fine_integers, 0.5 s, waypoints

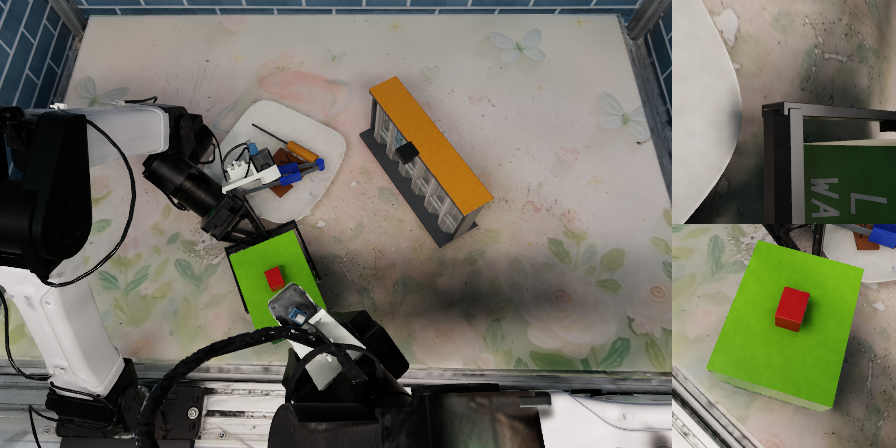R 82 31 211, 55 45 -70, 67 -74 5, 54. L 263 143 40, -38 -73 -57, -61 -27 75, 39. Camera 14 -2 709, 38 3 -93, 3 -100 -3
8153,3144,21104,-25101,-9924,-10720,5431,26270,14340,3980,19623,-9539,-337,3927

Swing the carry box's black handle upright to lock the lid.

8429,2737,22048,-24959,-9945,-11141,5512,26365,14348,4023,19623,-9542,-333,4026
